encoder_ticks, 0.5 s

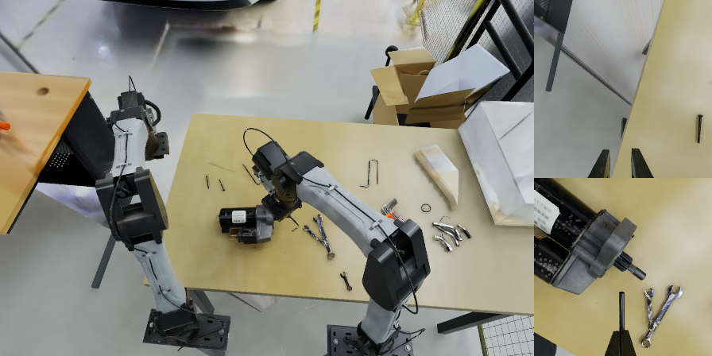R joints 42 103 92 -68 6 -3, 292 11 164, 21 4 -98, 69 -72 12, 3. L joints 21 119 107 -60 1 5, 447 397 142, 30 9 -95, 27 -96 -1, 17. Camera -109 30 918, 54 3 -84, 8 -100 1
2529,3224,3098,1274,2119,2019,3,2289,3402,3266,1370,2062,2102,17

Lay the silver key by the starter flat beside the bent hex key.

2227,3223,3087,1283,2112,1972,0,2289,3402,3266,1370,2062,2102,18
